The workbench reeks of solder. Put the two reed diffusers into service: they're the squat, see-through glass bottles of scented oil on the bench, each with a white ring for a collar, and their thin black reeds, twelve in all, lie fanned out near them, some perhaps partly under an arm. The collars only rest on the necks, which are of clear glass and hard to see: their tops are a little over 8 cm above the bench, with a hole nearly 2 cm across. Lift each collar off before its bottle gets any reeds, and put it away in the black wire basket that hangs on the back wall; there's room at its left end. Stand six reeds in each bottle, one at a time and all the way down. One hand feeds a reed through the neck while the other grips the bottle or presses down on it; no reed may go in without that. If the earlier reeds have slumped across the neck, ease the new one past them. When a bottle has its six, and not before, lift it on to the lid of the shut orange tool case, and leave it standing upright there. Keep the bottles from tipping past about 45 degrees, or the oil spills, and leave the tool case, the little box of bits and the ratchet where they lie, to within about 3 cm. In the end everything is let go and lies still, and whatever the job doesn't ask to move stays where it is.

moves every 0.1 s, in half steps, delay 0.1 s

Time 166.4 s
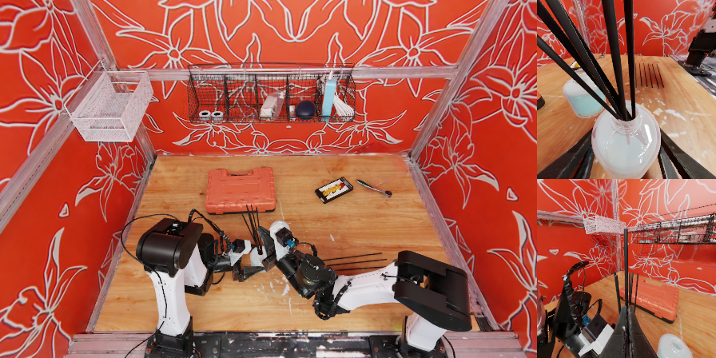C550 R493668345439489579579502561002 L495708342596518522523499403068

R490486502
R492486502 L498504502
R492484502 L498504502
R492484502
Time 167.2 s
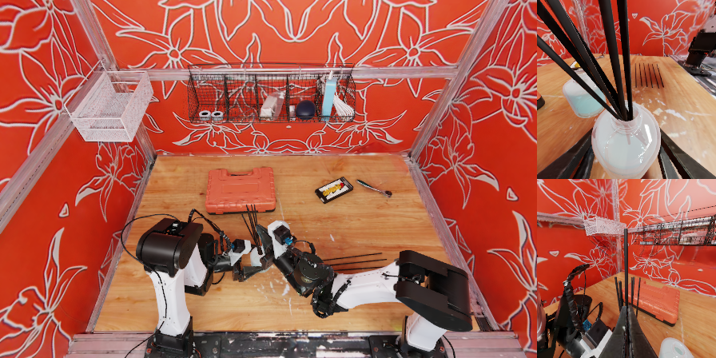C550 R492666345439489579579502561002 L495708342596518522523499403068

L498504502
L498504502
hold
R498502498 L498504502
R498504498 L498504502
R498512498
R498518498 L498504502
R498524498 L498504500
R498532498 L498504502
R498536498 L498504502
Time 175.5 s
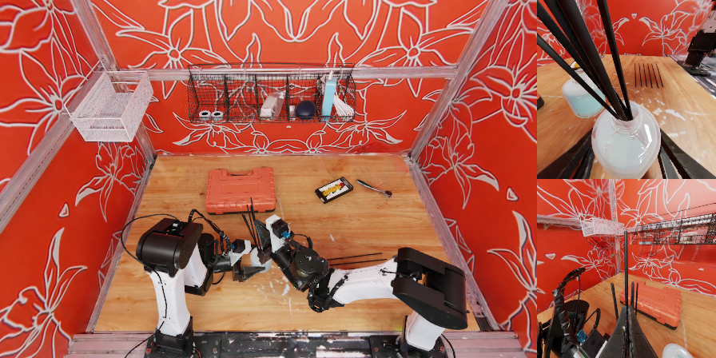C550 R491665349440489580580504560002 L495708342596518522523499403068

R500506500
hold
hold
hold
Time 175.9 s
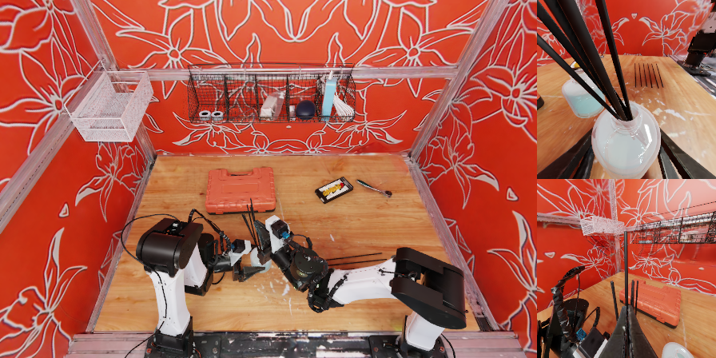C550 R491666349440490580580504560002 L495708342596518522523499403068

hold
R498502500
R496502499
R496506499
R497506496
R497502496
R497500496
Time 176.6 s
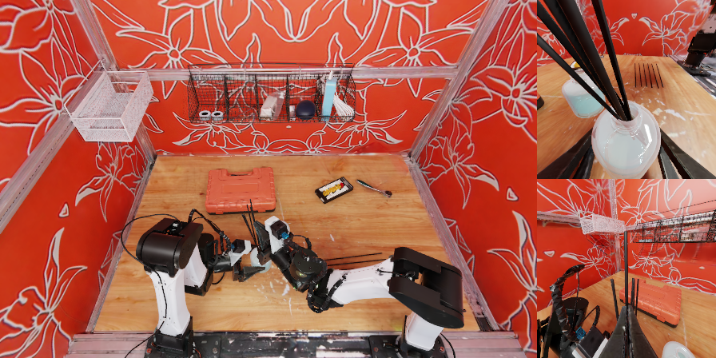C550 R490667349440490580580504560002 L495708342596518522523499403068

hold
hold
R497500496
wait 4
R502502500
R502506498
R502510498
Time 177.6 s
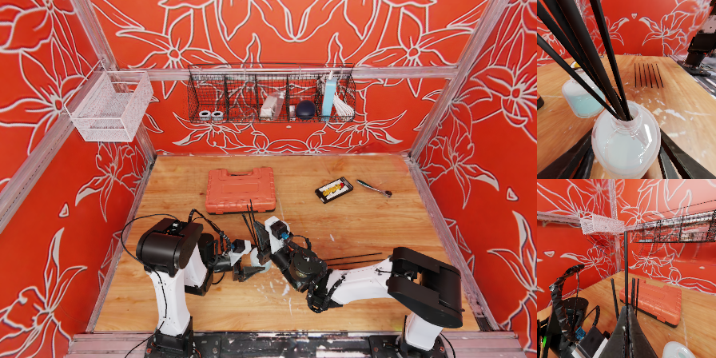C550 R490667349440490580580504560002 L495708342596518522523499403068

R500514498
R499514496
R499514496
R501514496
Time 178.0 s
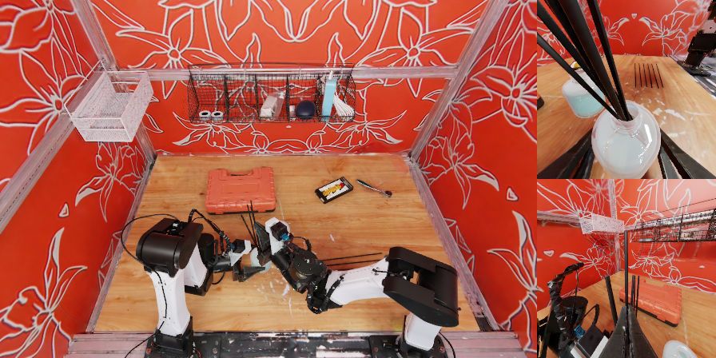C550 R490669349441490580580505560002 L495708342596518522523499403068

R501518496
R501522494
R501524494
R501518494
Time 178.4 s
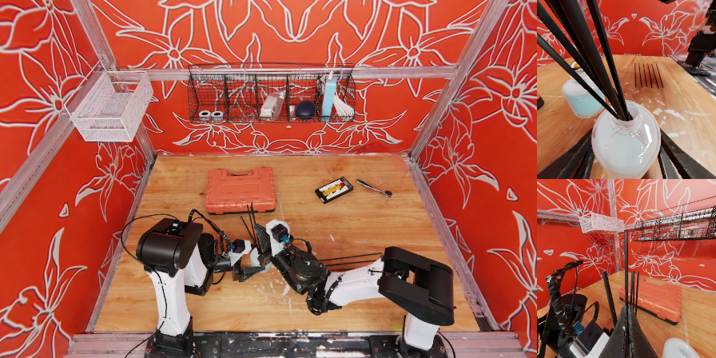C550 R491671349441489580580505560002 L495708342596518522523499403068

R501518494
R501518494
R501522494
R499520494
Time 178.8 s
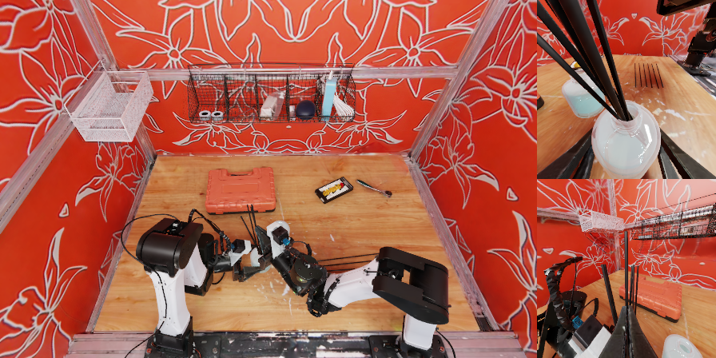C550 R491673348441489580580505560002 L495708342596518522523499403068

R501518494
R501520494
R501522494
R501524494
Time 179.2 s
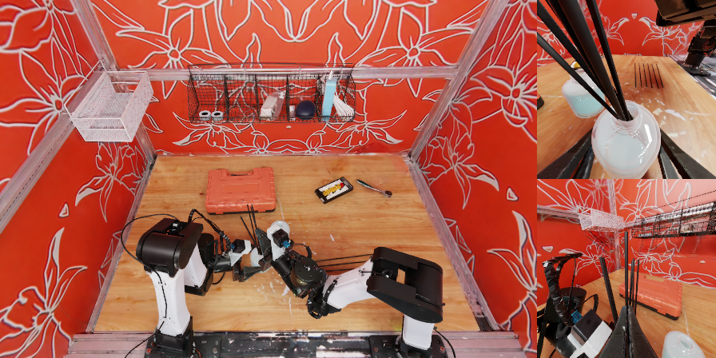C550 R491676348441489580580505560002 L495708342596518522523499403068

R501522494
R501520494
R501520494
R501522494
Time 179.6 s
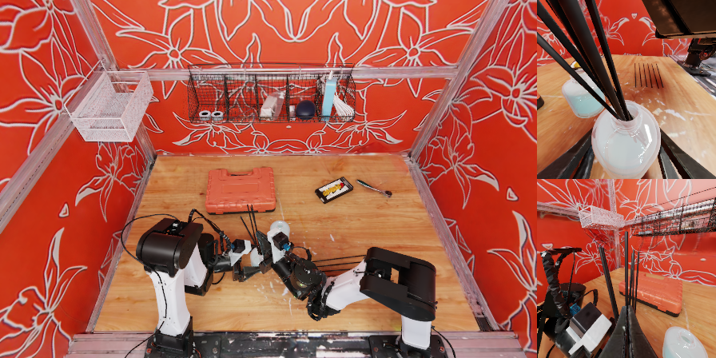C550 R491679347441489580580505560002 L495708342596518522523499403068

R501516494
R499510494
R499506496
R499504496
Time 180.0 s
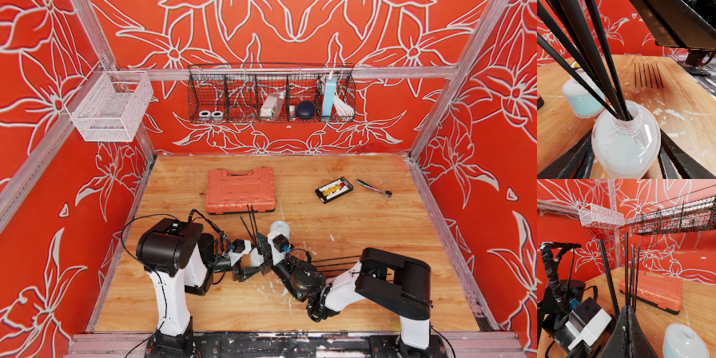C550 R492680347441489580580505560002 L495708342596518522523499403068

R499504496
R499504496
R499504496 L498502502
R500504498
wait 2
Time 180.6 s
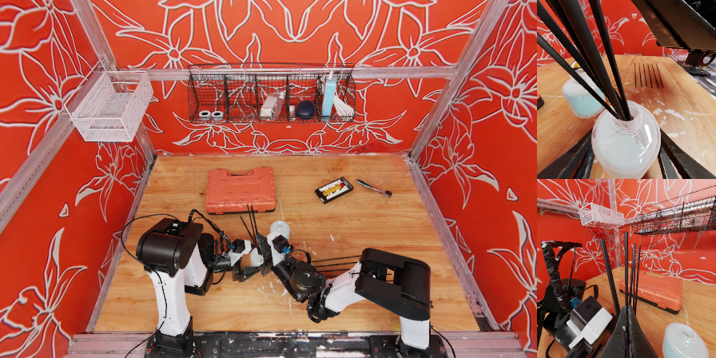C550 R492681347441490580580504560002 L495708342596518522523499403068

hold
R500502500500500500515
R500502500500500500515
R500502500500500500511
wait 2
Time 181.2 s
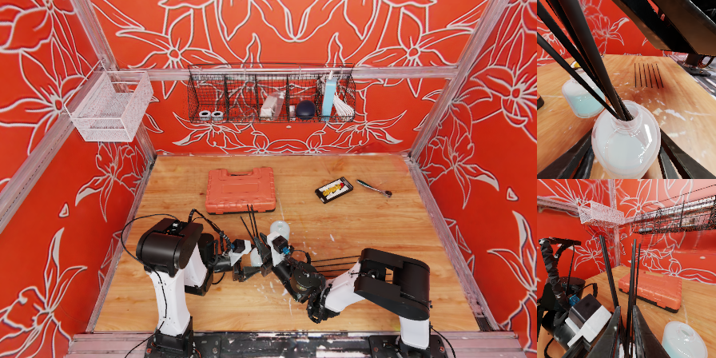C550 R492681347441490580580504560016 L495708342596518522523499403068

R498496500
R518496478500498500500
R538494456500496498500
R538490456
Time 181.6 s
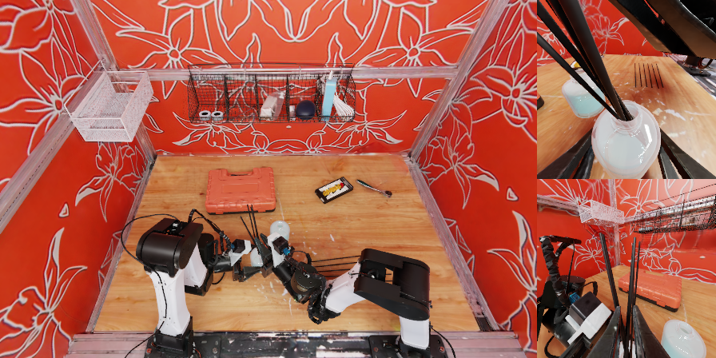C550 R493684345440492580580502560016 L495708342596518522523499403068

R546474466496492493500
R557472480493488485500
R563492489488482470500
R553514500484478460500
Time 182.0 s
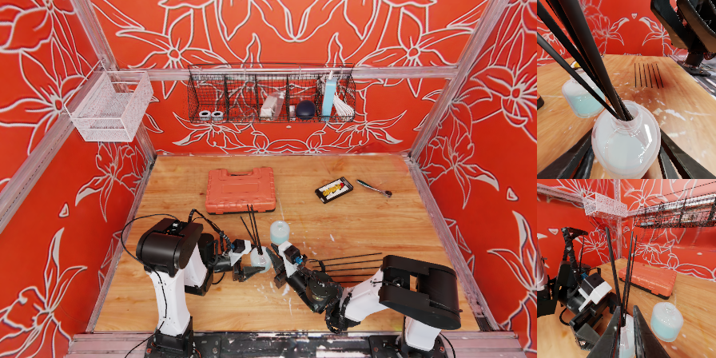C550 R502682339437498577577499563016 L495708342596518522523499403068

R544540504480474451500
R540560498477472445500
R542568494474468442500 L498482502
R543568491474468442500 L498460502
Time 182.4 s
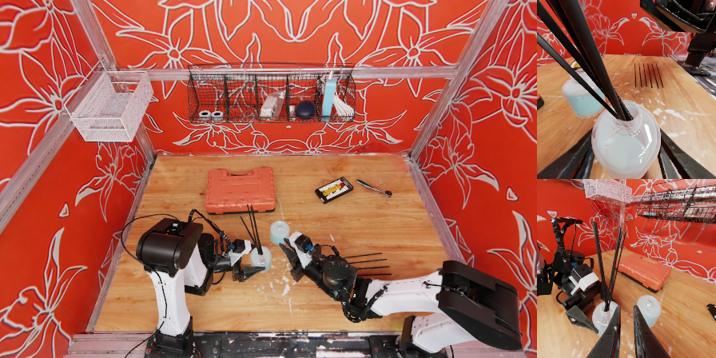C550 R511682342432514572572490569016 L495708342596518522523499403068

R543562489475468444500 L498430502
R540550488475466448500 L499404504
R526530485480472463500 L502412508509500496490
R527524484481474465500 L504410507509502496490
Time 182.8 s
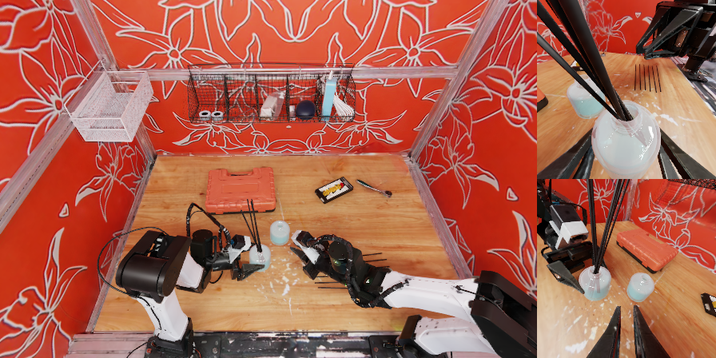C550 R519691343432539562560481577016 L494702341595522523525495403068

R534524485480472463500 L504406511507502496490
R526512489484478473500 L505410513511502496490
R533508493486478472500 L505392515517502493490
R536512489484474469500 L504390511515504493490
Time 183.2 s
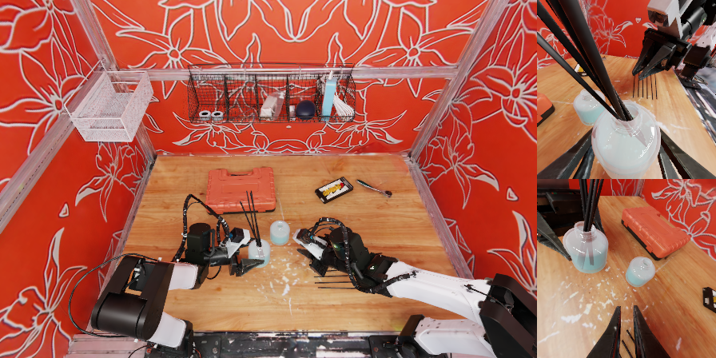C550 R525695343436556553550478584016 L494694341594523523526492404068

R528504488487478474500 L504402511515504493490
R535508493484478471500 L505416513519504492490
R540522488481474465500 L504442509517504493490
R549528490478472460500 L504452507515504493490
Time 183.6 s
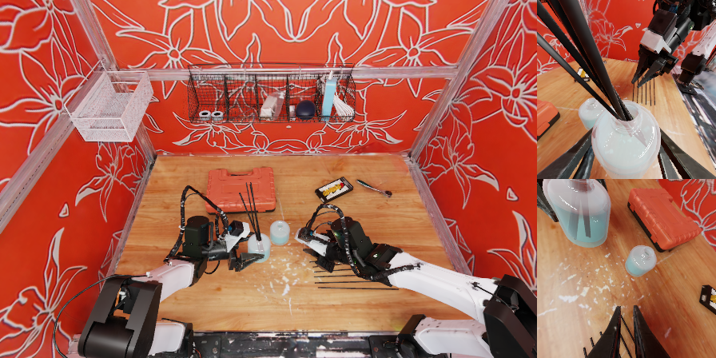C550 R531697344442569543537476590016 L494687341594524523526490404068

R555528491477472456500 L504446509521504492490
R556528485475470456500 L506442511523504491490
R558528482473470454500 L506444511525504491490
R561528480473470454500 L506452509521504492490
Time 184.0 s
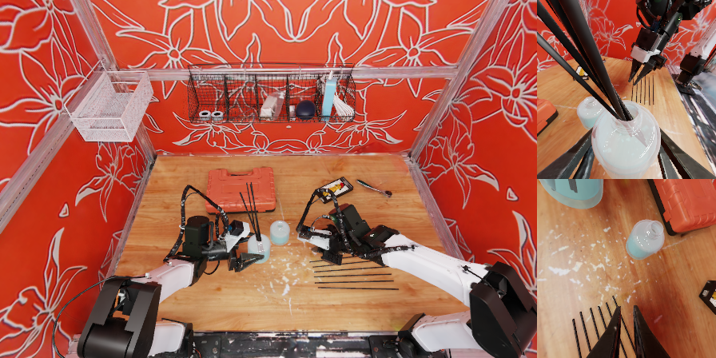C550 R538701347453582533525476594016 L494686341594524523526491404068

R563528479473470454500 L503468505515504495490
R567526480475472454500 L502482502507502496490
R570524484474474452500 L502492500
R573524486474474450500
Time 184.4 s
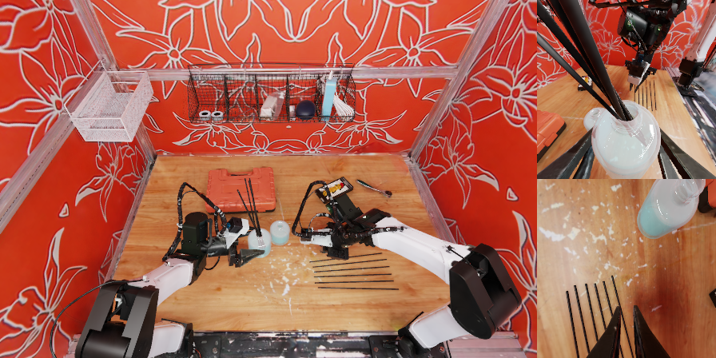C550 R545705348469593519508483598016 L495681342595520523524498403068

R571524486474476452500
R559516480478482463500 L500504498
R549516478482486473500 L500504498
R538514478486490480500 L500504498
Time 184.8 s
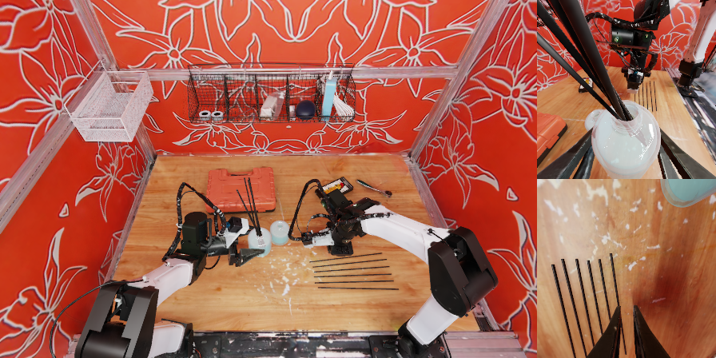C550 R552709349487599510494490599016 L495680342595519523524498403068

R531516484487494484500 L500506498
R528516486487496486500 L500506500
R526514485487496486500 L500506500
R524510485489498488500 L500506498
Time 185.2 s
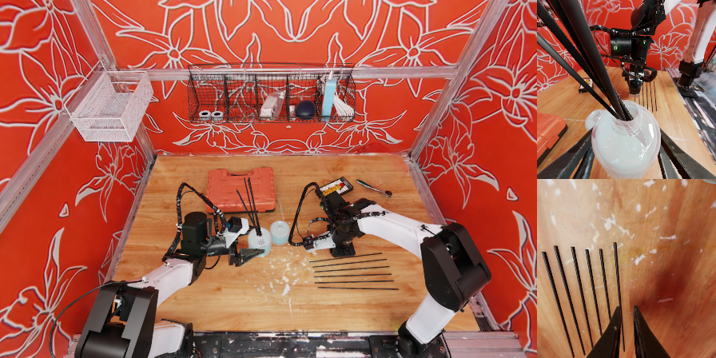C550 R555713349494600506489493599016 L495680342595519523524499403068

R524510487490498490500 L500506500
R522510487490498490500 L500506498
R520508486488498492500 L498506500
R518504486491500494500 L498506500
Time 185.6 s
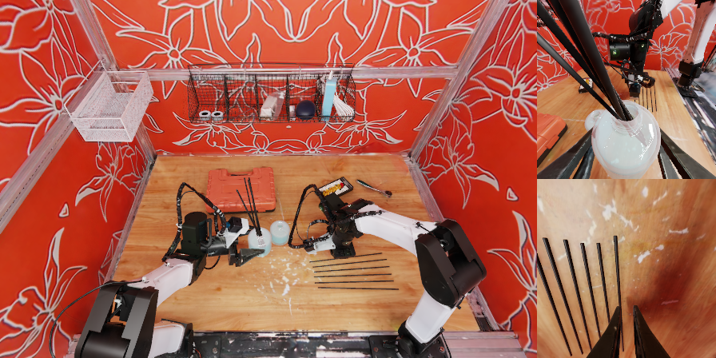C550 R557715349497600505488494599016 L495680342595519523524499403068

R516498487491500496500 L498506500
R514496487491502496500 L498506500
R513494485491502498500 L498506500
R513496485491502498500 L500504500
R511494486491502498500 L500504500
